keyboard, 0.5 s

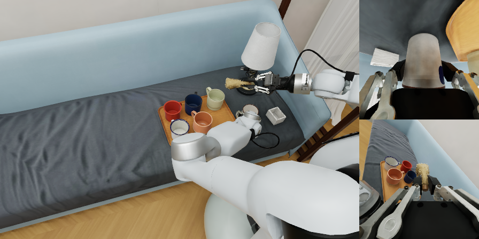R 262 675 622, -87 36 34, 11 -54 84, 18. L 355 932 640, 31 67 67, -91 2 40, 75. Camera 974, 0 84 55, 100 0 0

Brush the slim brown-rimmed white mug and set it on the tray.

R> x18 L> a38 r76 w2 i6 e1 j10 x41
